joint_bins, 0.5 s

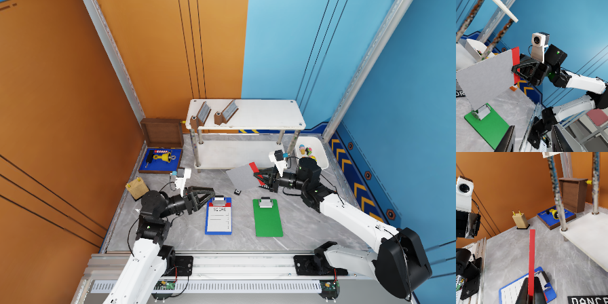R joints 24 67 40 15 -46 10, 266 -47 254, 32 94 -15, 88 -35 -32, 4. L joints -8 32 19 21 62 -50, 175 125 279, 33 -94 7, -71 -20 68, 35. Camera -143 75 863, 65 -1 -76, -1 -100 1

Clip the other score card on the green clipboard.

134 125 96 209 131 231 0 105 129 119 151 99 98 96
